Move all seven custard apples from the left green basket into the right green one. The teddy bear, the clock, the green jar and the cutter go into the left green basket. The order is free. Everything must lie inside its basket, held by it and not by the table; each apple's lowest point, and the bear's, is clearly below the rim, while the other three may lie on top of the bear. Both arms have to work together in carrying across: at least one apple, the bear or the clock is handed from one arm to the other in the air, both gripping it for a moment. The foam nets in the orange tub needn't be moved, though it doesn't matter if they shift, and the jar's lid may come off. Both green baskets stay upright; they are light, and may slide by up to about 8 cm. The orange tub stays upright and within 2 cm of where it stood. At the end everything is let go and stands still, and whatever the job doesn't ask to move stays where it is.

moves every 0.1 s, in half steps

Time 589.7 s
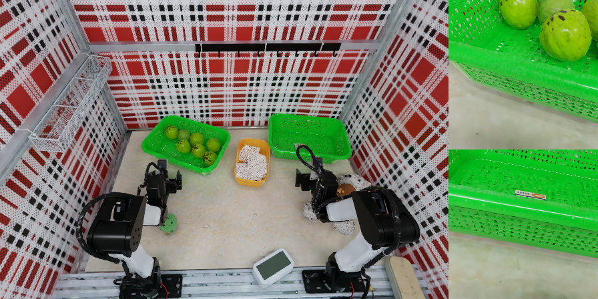C549 R592700395505532594599490498094 L441698393494531595600509504094

L500508490487500499500
L499514478473500500500
L503494483462482478500
L507472493456466455500
L523464511456452445500
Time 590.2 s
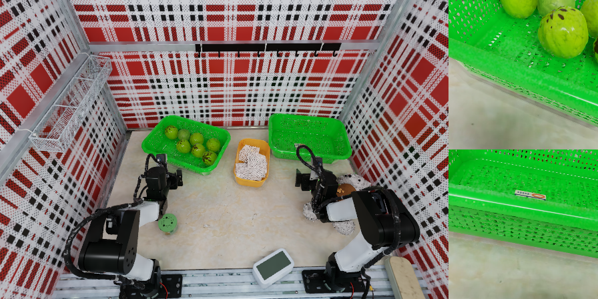C549 R592700395505532594599490498094 L443692393493543590600498509094

L528482512452442443500
L539510507443440445500
L541524503437440446500
L537526501436438452500
L535520497438436454500
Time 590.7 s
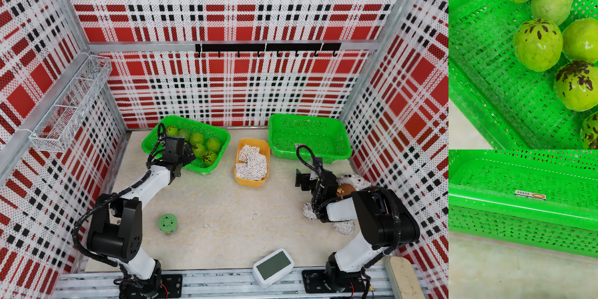C549 R592700395505532594599490498094 L455684403489567574587470540094

L538516495437436456500
L542514490434438456500
L547510494436440455500
L553508494438444454500
L548524520452454460500
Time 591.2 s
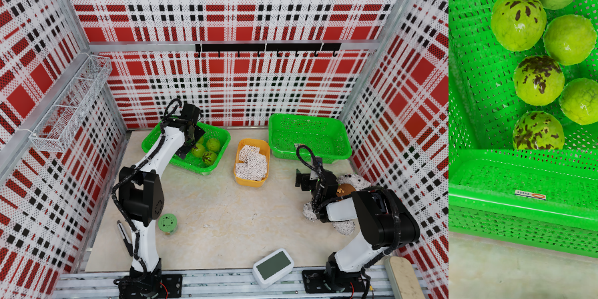C549 R592700395505532594599490498094 L466677415493586551558462572094

L543542543464466467500
L524570527472478481500
L509584509476486490500
L496566481479492498500
L496538483486494500500
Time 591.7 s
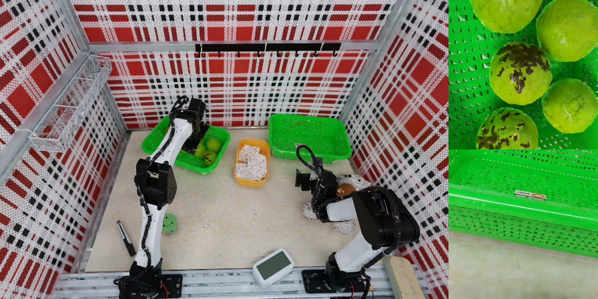C549 R592700395505532594599490498094 L472685422498591542546464581094

L496526488490496500500
L495522489490496500500
L495524489491496501500
L495524489491496501500
L495524489491498501500
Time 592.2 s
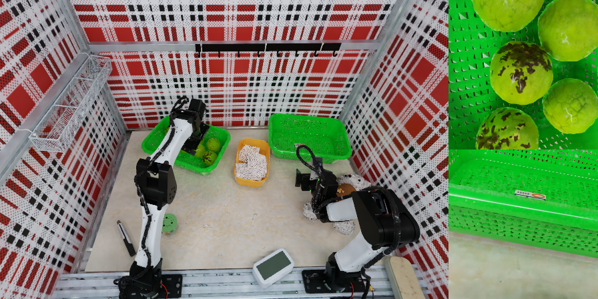C549 R592700395505532594599490498094 L472686422499591541545464582094

L495522489491498501500
L495520489491498501500
L495520489491498501500
L494520487490498503500
L494520487490498503500
L495520489491498501500
L494520487491498501500
L494520487490498503500
L494520487490498503500
L494518487490498503500
L494518487491498501500
L494518487491496501500
L494518487491498501500
L494518487491498501500
L494518487490498503500
L494518487490498503500
L494518487490498503500
L495518489491498501500
L496532505494504502500
L500544524498512501500
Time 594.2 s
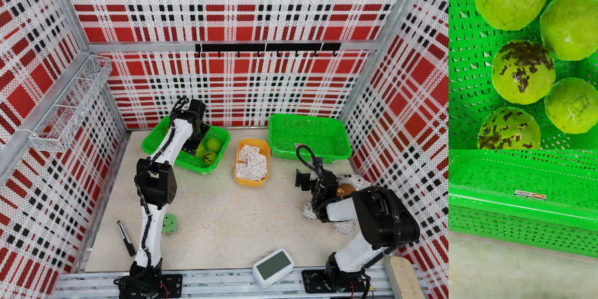C549 R592700395505532594599490498094 L472687422499591541545464581094

L497580551500516500494
L493612569500520500494
L489630567498514501500
L489628557497508502500
L493594539498506501500
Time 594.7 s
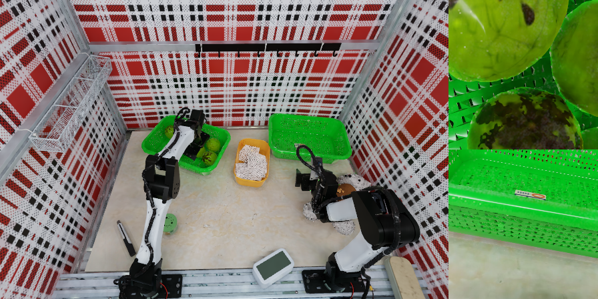C549 R592700395505532594599490498094 L471709431501593538551467579089

L496566525498504501500
L496530518
L492512513
R500502493490500500500 L491508509501500502460
R500502486480498500500 L491512504498500501460
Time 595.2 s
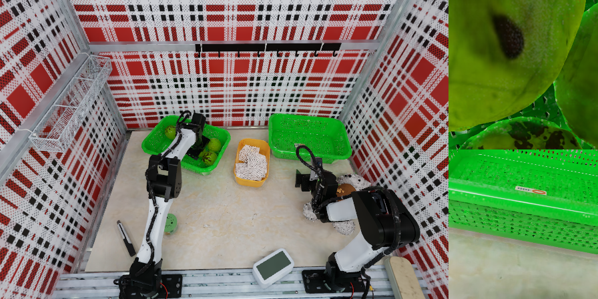C549 R592701395505536593599490498094 L472714433502592538552466578067

R464464491480468502500 L492490499498500501460
R430420505487438506500 L491468494498500501460
R409392521498420514500 L515416487506516481460
R400396522500412517500 L538368478514532461460
R399416513497412520500 L568334468523546447490
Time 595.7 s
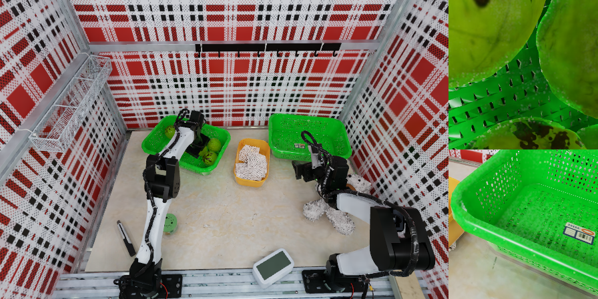C549 R582684399472536589595496532094 L474707431513591538554461574063

R400422508497412520500 L591308469536554437490
R404426507495412521500 L620322471541560437490
R407426505495412521500 L637350469539564438490
R412424501493412522500 L647376469536566440490
R414422497495414523500 L656388460533568442490
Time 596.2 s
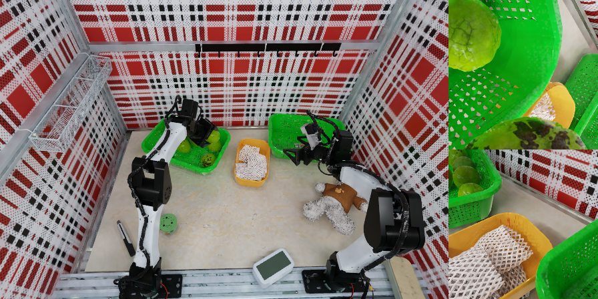C549 R566668406429530564568506573094 L493680427557570544553429546063

R419422496495416523500 L660380455534570441490
R423424496492418523500 L656370453539570441490
R420426512498426518500 L646370457540566442490
R415426529503436515500 L639372460538562443490
R413462513501454512500 L609402474530548456490
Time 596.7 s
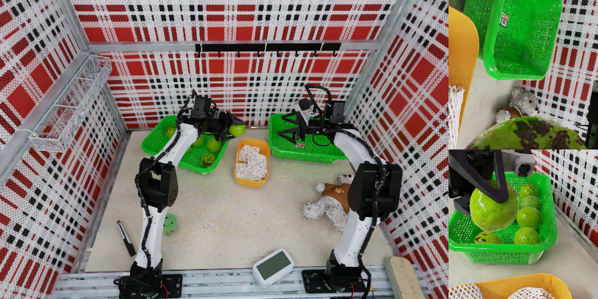C549 R554652416407520530532506595094 L521661420588539527537408513063

R420494495496472508500 L582442484520534469490
R451512479492484506500 L546478492510520483490
R475508486493492505500 L523490498505512489490
R491504491495494503500 L512488499504508492490
R495502493495496503500 L509484499505506494490
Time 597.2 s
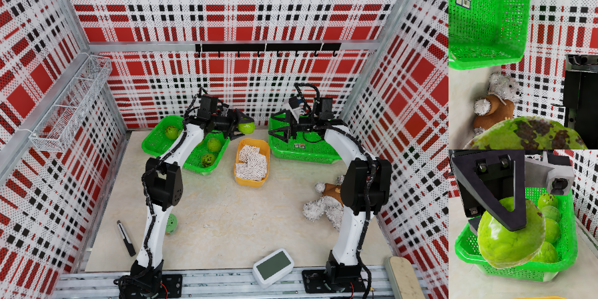C549 R546652415404519522524506597094 L527658419593531520530405506063

R495502493495496503500 L509486499505506494490
R495502493495496503500 L509486499504504495490
R495502493495496503500 L509486499504504495490
R495502493495496503500 L509488499504504495490
R495502493495496503500 L509488499504506495490
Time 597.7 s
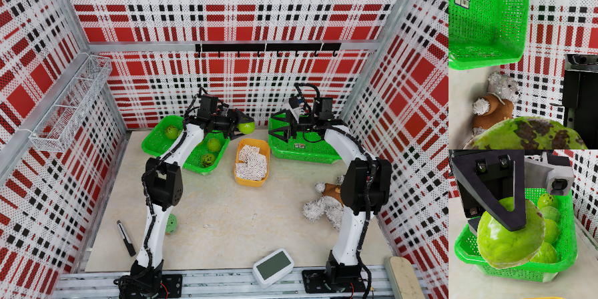C549 R546652416404519522524506597094 L528658419593531520530405506063

R497502492494496502500 L509488499504506495490
R497502492494496502500 L509488499504506495490
R497502492494496502500 L508490497504506495490
R495502493495496503500 L508494497502504496490
R495502493495496503500 L508494497502504496490
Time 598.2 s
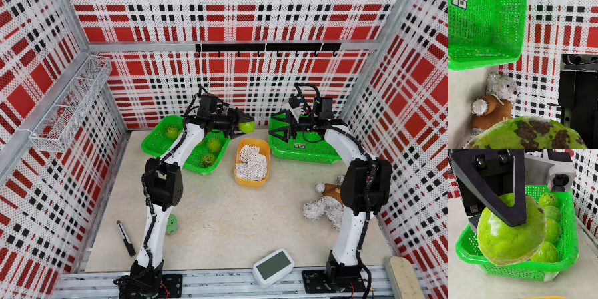C549 R546652416404519522524507597094 L528657419593530520530405505063

R495500493497496502500 L508496497502504496490
R495502493497496502500 L508496497502504496490
R495502493495496503500 L508494497503504498490
R495502493495496503500 L508496497503504498490
R495502493495496503500 L508496497503504498490
R497502492495496503500 L508496497503504498490
R497502492495496503500 L508496497503504498490
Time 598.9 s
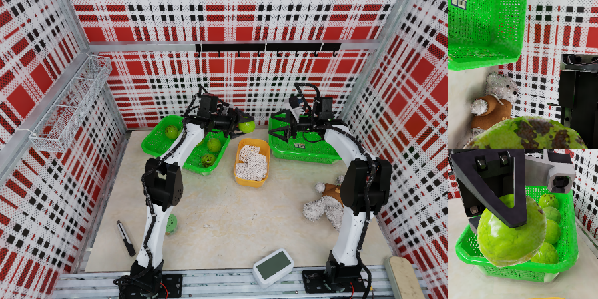C549 R546652415404518522524507597094 L528657419593530520530405505063

R497502492497496502500 L508496497503504498490
R495502493 L508496497503504498490
R497502495 L506496498503504498490
R497502495 L504496499
R497502495
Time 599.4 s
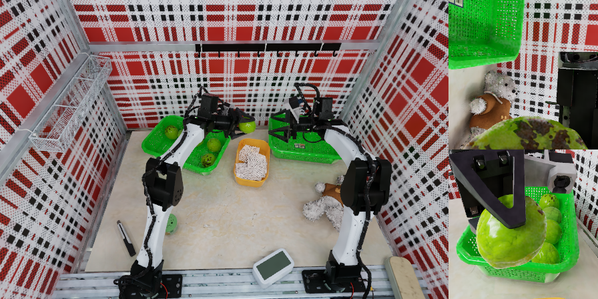C549 R546652415404518522524507597094 L528656418594529519529404504063

R497502495
R497502495
R482500503498500501500
R468500513498504501500
R429504521
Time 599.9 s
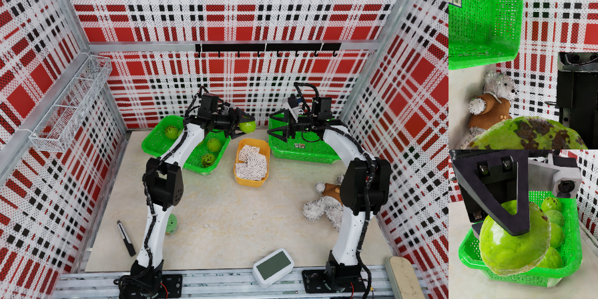C549 R543651415404517521522508597094 L529656418594529518529404504063

R399510528500506500500
R390520529499506498500
R396524530499506498500
R424518527499508498500
R445506527502506499500
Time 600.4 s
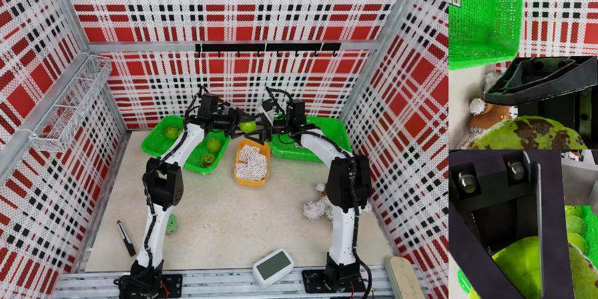C549 R522658416403519516519512597094 L529656418594529518529404503063

R472488523507508500500
R488478521510508500500
R497478517510508500460
R499480516507506500460
R499480513507506500460
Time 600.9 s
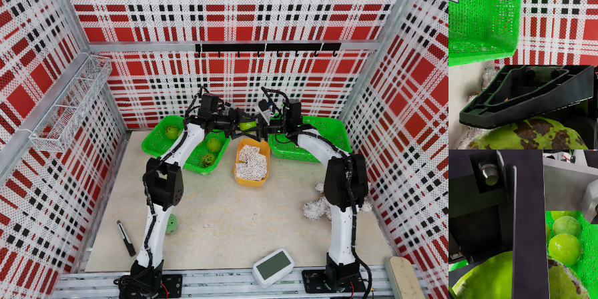C549 R521659418404519519521511597064 L529656418594528517528404503063

R495480506506502501460 L497502507
R495480506506502501460 L497504507
R495480506506502501460 L497502507
R495480506506502501490 L497502507
R495480506506502501490 L497504507
R495482506 L498504504500498500531
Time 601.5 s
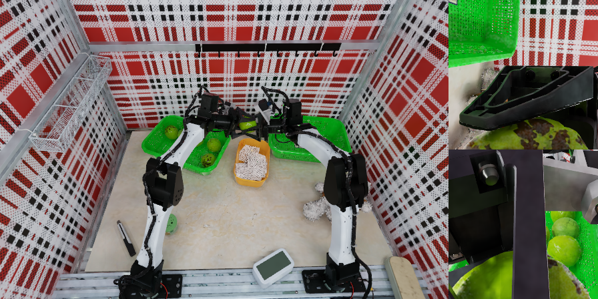C549 R521658419404519519521510597063 L529655418594528517528404502064

R495486503 L498506504498498501531
R497486502 L500508503498498501527
R498494501 L498510501
R502494503 L498510501
R502494503 L497510500
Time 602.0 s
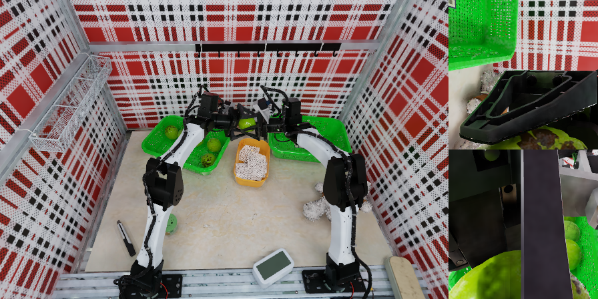C549 R520657418404519519521510597063 L529655418595527518527404501092

R522498507 L480506492
R543502509500502497490 L462504485495502503500
R589512528498512494490 L417504476499502513500
R626520545493522490490 L374490467507500520500
R660538583492550481490 L332506482519486543500
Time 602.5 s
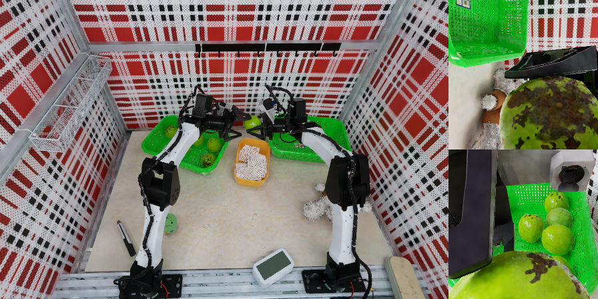C549 R529659422405522524527513595063 L519657418593532519533406498093

R675552608492574471490 L310532498525474563500
R661570606486582466490 L319550501531474574500
R647578596480582465490 L332566492527478579500
R641584588477580467490 L335572485519484582500
R653590590477584467490 L335570482516490584500
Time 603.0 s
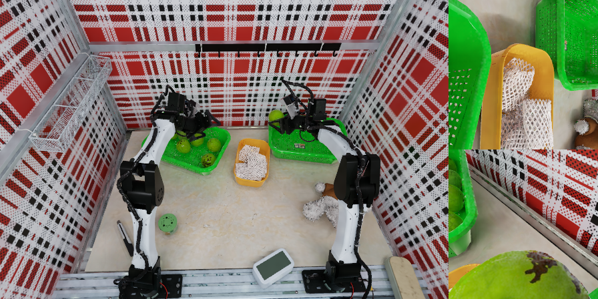C549 R557669440431541560569510572063 L487667423568560541569429490093

R659590593477584467490 L328562485510494586500
R665584591480584468490 L325558482505498587500
R636582585484570474490 L331548487503502586500
R607586578488554479490 L338540500503504584500
R568584557491536487490 L374560516500502566500
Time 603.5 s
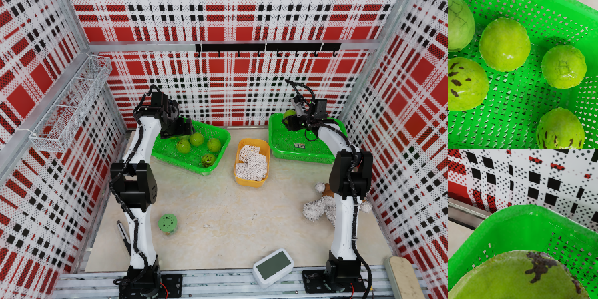C549 R579684458467555576592503538063 L457674426532580550595471486093

R541580540494522492490 L404592524496498550500
R527552517497512495490 L446604514486498529500
R524516513502508496490 L475598506484498516500
R523494511505506497490 L485564496489498508500
R520488510506506498490 L490536490492498506500
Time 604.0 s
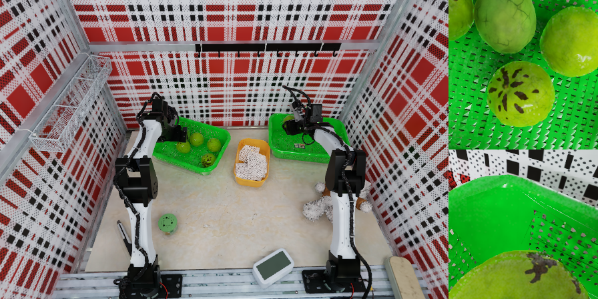C549 R581694460472560575594503533063 L449688430519586548598486487093

R520490510506506498490 L494518487494498502500
R519494509505506497490 L494512487494498502500
R519494509505504497490 L494514485493498500500
R519494509505504497490 L496514483491498501500
R519494509505504497490 L496514483491498501500
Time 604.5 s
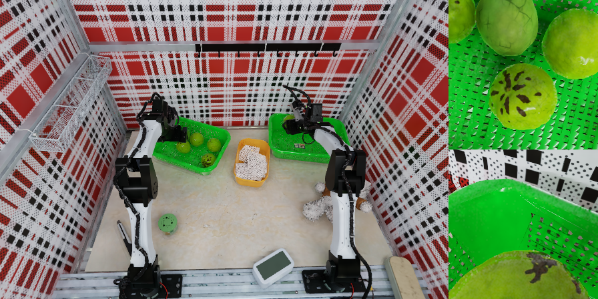C549 R581693460472559576594502533063 L449689431518586548598487486093

R517496507505504497490 L496514483491498501500
R519496506503504498490 L496514483491498501500
R519496506503504498490 L496514483491498501500
R519496506503504498490 L496514483491498501500
R517496507503504498490 L497512485493498500500
R517496507503504498490 L498510487
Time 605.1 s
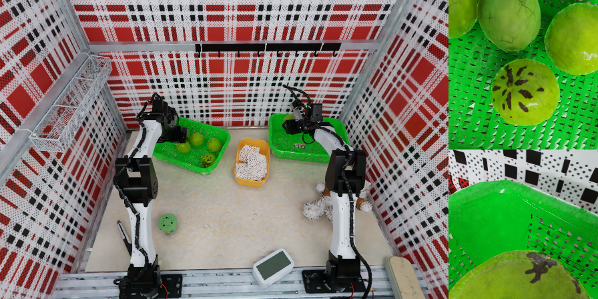C549 R581693460472559576594502533063 L448689430517586547598487487093

R513498505 L497510490
R513500505 L497508490
R512502504 L499504491
R512502504 L499504491
R512500504 L499504491
R512502504 L497504492
R513502505 L499504491
R513502505 L498504494
R512502504 L498504494
R513500505 L498502494
R512502504 L498502494
R512502504 L498502494
R511510512503504498490 L502514506502498499500
R511520519506504498490 L504524519504496499500
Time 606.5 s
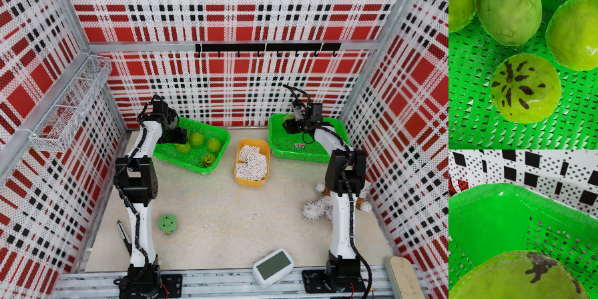C549 R581693461473559576595502533063 L448691429517587546598487487093

R509548533506504498490 L514556537504498499500
R507574541 L521584554507498500500
R506584543502504499490 L525606556502498499500
R507582537 L529610551
R506558530500504497490 L525582541499498498500
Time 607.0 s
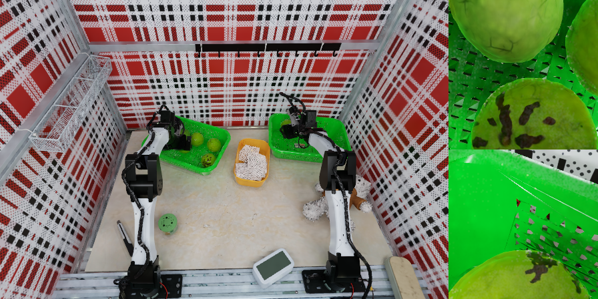C549 R582709467473560576595502532063 L451711435517589543598487488093

R505532528 L518546539
R505508521506502498490 L511504536509498499500
R505500511 L508484529512498499500
R503500505502502499516 L508486521509498499460
R503502505502502499516 L508492514506498498460
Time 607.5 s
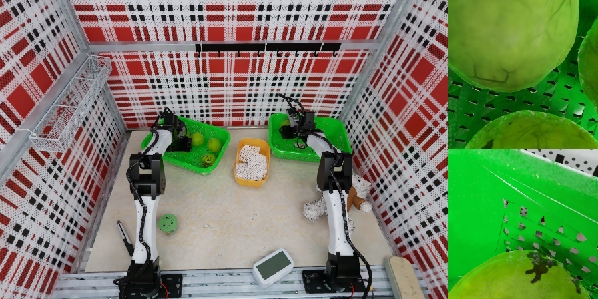C549 R582711469474559577595501531070 L452715438516588544599487488069

R503500505502502499515 L508494511504500499460
R504506502 L508494511504500499460
R506510501 L508494511504500499460
R506510501 L508494511504500499460
R504510502 L508494511504500499460
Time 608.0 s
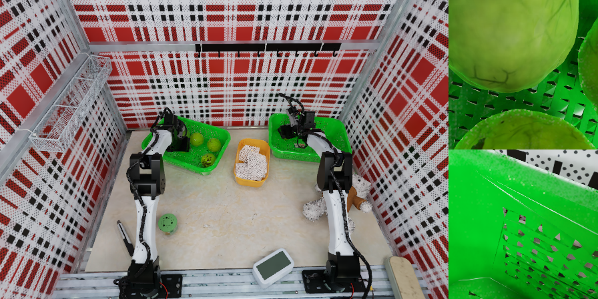C549 R582710469474558577595501531078 L452715439516588544599488488061

R505490489 L507476503503500498490
R507472478499498498500 L504458492500500497490
R494432440501474504500 L517412476501496477490
R481376408504450512500 L533364460501492457490
R462320387517432520500 L569328448499492437490
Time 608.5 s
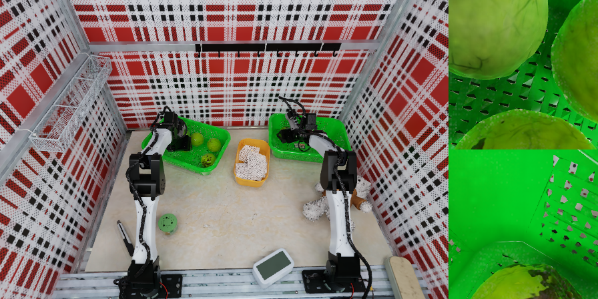C549 R579708460463561570590507542078 L455709436524587543597479490061

R455290382529426526500 L599310442497494426490
R439312369528424529506 L625330445490498424490
R421350358522424531506 L644362447483504424490
R413382351515424531506 L662382448477508426490
R410394346513424532500 L671388444473512428490
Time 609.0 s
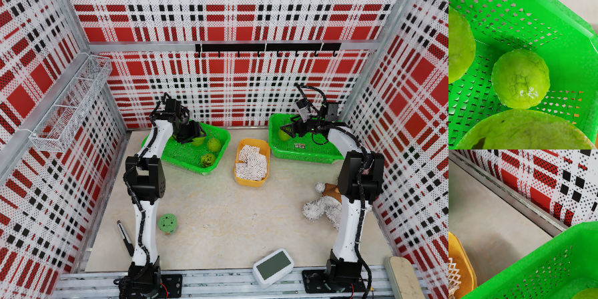C549 R570675440427540556564512576085 L478684430556573539581441493061

R411386347515426531506 L668382454476512429490
R413376346516428533500 L661382461478512427490
R409380361518434529505 L657392465478512427490
R408390374517442524500 L654396469478512427490
R413434412512460516500 L650402469480514433490
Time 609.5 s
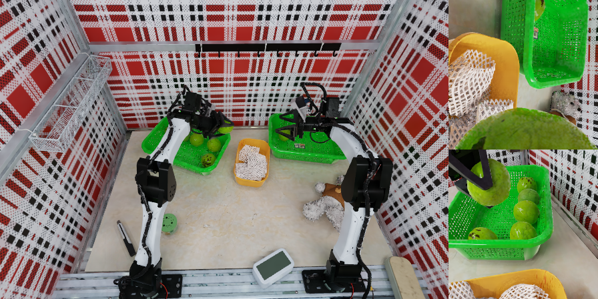C549 R553656420407522528530510595092 L510665424583548528551414498061

R423468447505474511500 L644408464480514438490
R452486468503486508500 L610434465484514453490
R479492478501494504500 L577460467487512468490
R497492482 L537466479495508479490
R503486483 L512470489500504486490
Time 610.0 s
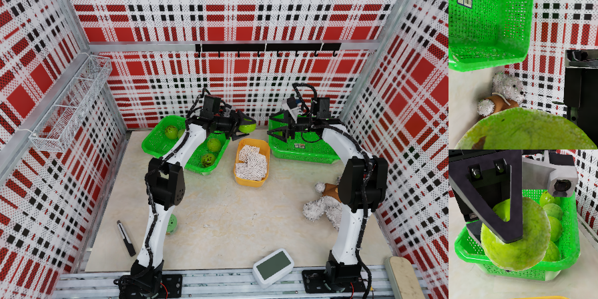C549 R545654417404519521523509597092 L530660419593532519532405504061

R504488482 L498474494501504492490
R503488480 L495472493503504493490
R503490480 L494472492503504493490
R503490480 L494472492504504495490
R503490480 L494472492505504494490
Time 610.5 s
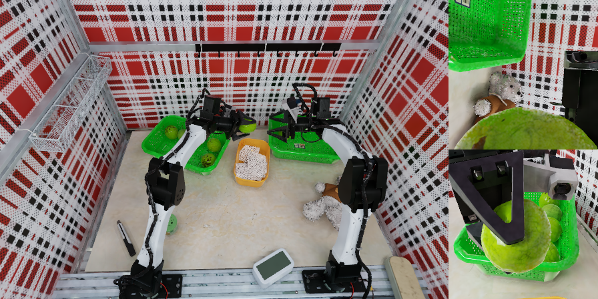C549 R545654417404519521523508597092 L530660419593531519531405506061

R503488480 L494472492505504494490
R503488480 L494474492505504494490
R503488483 L494474492504504495490
R503486483 L494476492504504495490
R504488485 L493476490504504495490
R504488485 L493476490504504495490
R503486483 L493476490504504495490
R504488485 L493476490504504495490
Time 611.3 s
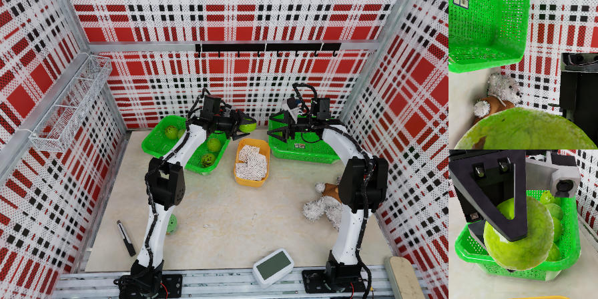C549 R545654417404519521523509597092 L530659419593531519530405505060

R504486485 L493476490504504495490
R504488485 L494476492504504495490
R501488484 L493474493
R501488484 L492472496
R504486485 L492474496
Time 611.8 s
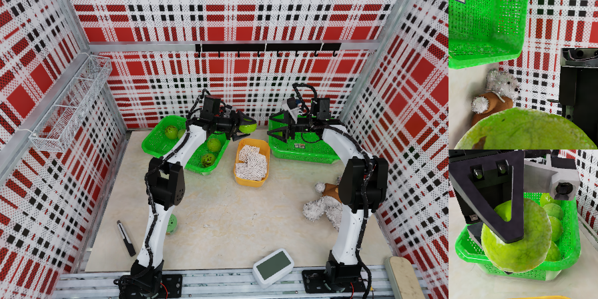C549 R545654417404519521523509597092 L530659418594529517529404505060

R504486485 L493476497
R504486485 L493476497
R504486485 L493476497
R501486484 L493476497
R502488486 L493476497
R500494490 L493478497
R501500494 L496482498
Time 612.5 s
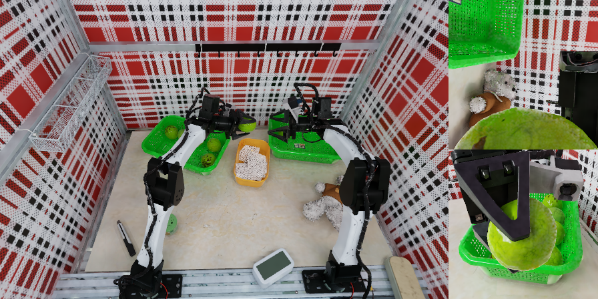C549 R545652415404518520522508597092 L529657418594528517528404504060

R501504494 L499492498
R502504496
R502504496
R502502496
R499502496
R485500506498502501500
R470498516498506501500
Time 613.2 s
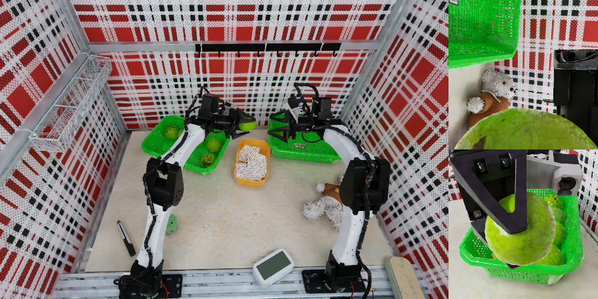C549 R545652415404518521522508597092 L529656418594528517528404503060

R434500528500506500500
R400504535500506500500
R384516534
R386530540499506498500
R416538540496506498500
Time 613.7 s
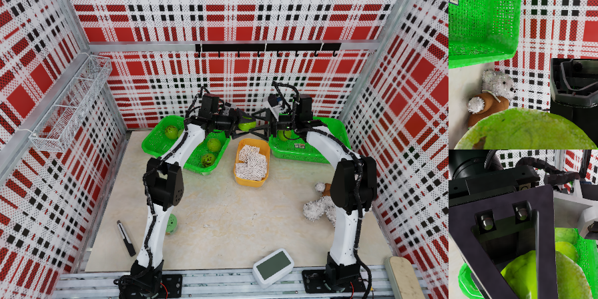C549 R525651416403517518520508598092 L529656418594528517528404503060

R439538539496506498500
R469528532499506498500
R481520526
R490516524500506497460
R492516523500504497460
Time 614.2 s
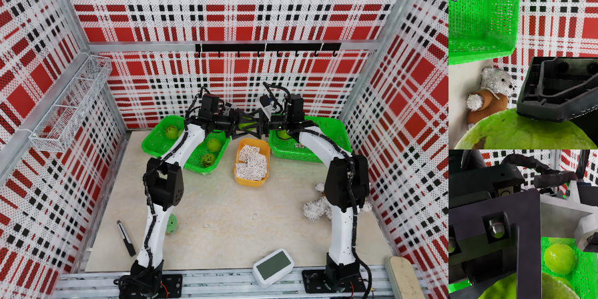C549 R521653419404518521522508597068 L530656417595527516527404503060

R490518514499502498460
R486518508497498500460 L496504508501494504490
R486518508497498500460 L496504508
R486518508497498500460 L497504507
R486518508497498500460 L497504507
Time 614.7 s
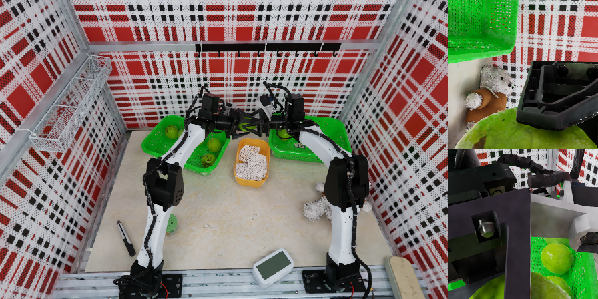C549 R521653420404518521523508597060 L530656417595527515527404503060

R486518508 L497504507
R486518508 L497504507
R487518506 L498502504501498502534
R489516505 L500502503501498502534
R492514503 L500500500501500502529
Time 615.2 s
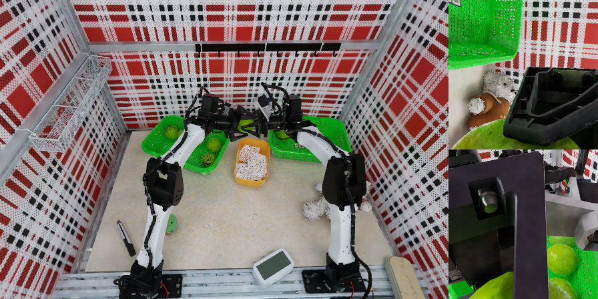C549 R519655420403518519520509597060 L529656418594529518528404504092

R499508506
R506504508 L502498496
R507504510 L502496496
R509504509 L504496495
R528506512 L482492488
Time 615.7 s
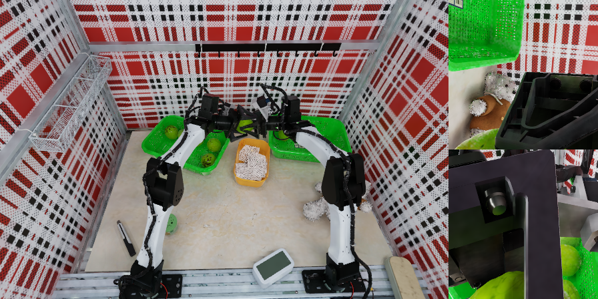C549 R518655419403518518520510598060 L529657419594529519529404504093

R550510516 L460488482498506501500
R599516532497518495490 L409502472482490516500
R641520547494530492490 L365512466465474530500
R672536562486558483490 L360530462454458542500
R679544562478576479490 L375546466451450552500
